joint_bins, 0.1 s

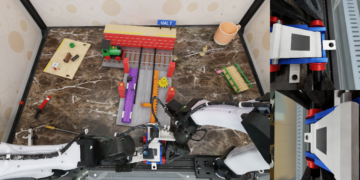R joints 43 95 34 -47 -48 -45, 34 -103 27, -67 42 -61, 68 1 -74, 16. L joints -78 75 24 -2 10 7, 28 10 29, -7 -59 -80, -100 1 8, 17. Camera -3 5 702, 43 3 -90, 1 -100 -3

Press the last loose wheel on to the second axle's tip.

128 128 128 128 128 128 87 128 128 128 130 128 128 88
